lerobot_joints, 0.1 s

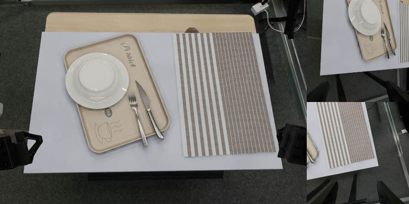R joints -25 77 98 -83 -7 -12, 264 -327 304, 48 -9 -87, -19 -98 0, 62. L joints 26 75 76 -73 29 14, 274 272 224, 46 -32 -83, 4 -92 38, 91. Camera 149 2 852, 33 -5 -94, -2 -100 5
{"right_j1.pos": -24.5, "right_j2.pos": 76.9, "right_j3.pos": 98.1, "right_j4.pos": -82.9, "right_j5.pos": -6.6, "right_j6.pos": -11.6, "right_grip.pos": 68, "left_j1.pos": 25.9, "left_j2.pos": 75.1, "left_j3.pos": 75.9, "left_j4.pos": -72.6, "left_j5.pos": 29.5, "left_j6.pos": 13.6, "left_grip.pos": 99}

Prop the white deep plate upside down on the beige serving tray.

{"done": true}
